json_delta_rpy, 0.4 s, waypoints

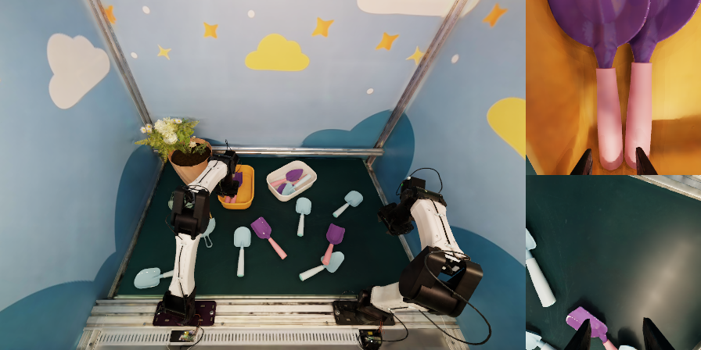R 263 -422 146, 17 -7 -98, -93 -35 -14, 44. L 456 204 54, 9 3 -100, -13 -99 -4, 34. Camera -116 70 872, 65 -3 -76, 0 -100 3

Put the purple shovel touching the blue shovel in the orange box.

{"right": {"position": {"x": 0.0, "y": 0.1, "z": 0.0}, "rotation": {"roll": 0.1, "pitch": 0.0, "yaw": 0.1}}, "left": {"position": {"x": -2.8, "y": -1.0, "z": 25.1}, "rotation": {"roll": 0.1, "pitch": 0.4, "yaw": 0.3}, "grip": 0.40}}
